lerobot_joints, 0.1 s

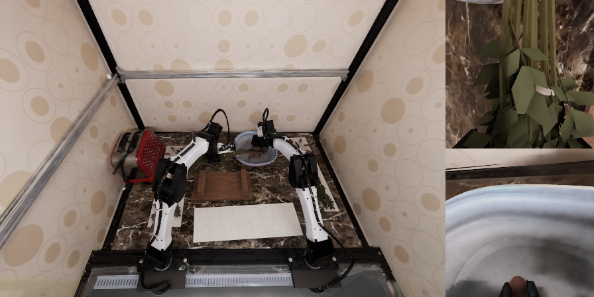R joints 13 148 126 -29 -13 13, 624 -136 46, 56 34 -76, 15 -94 -31, 13. L joints -27 124 107 -47 -3 61, 482 100 114, 40 -12 -91, -92 -12 -38, 74. Camera -127 67 896, 64 -1 -77, -1 -100 0
{"right_j1.pos": 12.9, "right_j2.pos": 148.2, "right_j3.pos": 126.3, "right_j4.pos": -29.2, "right_j5.pos": -12.6, "right_j6.pos": 13.3, "right_grip.pos": 14, "left_j1.pos": -26.5, "left_j2.pos": 124.1, "left_j3.pos": 106.6, "left_j4.pos": -47.4, "left_j5.pos": -2.5, "left_j6.pos": 61.1, "left_grip.pos": 78}

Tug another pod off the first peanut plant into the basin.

{"right_j1.pos": 12.8, "right_j2.pos": 148.3, "right_j3.pos": 125.7, "right_j4.pos": -29.2, "right_j5.pos": -12.6, "right_j6.pos": 13.2, "right_grip.pos": 11, "left_j1.pos": -26.5, "left_j2.pos": 124.1, "left_j3.pos": 106.6, "left_j4.pos": -47.4, "left_j5.pos": -2.5, "left_j6.pos": 61.1, "left_grip.pos": 67}
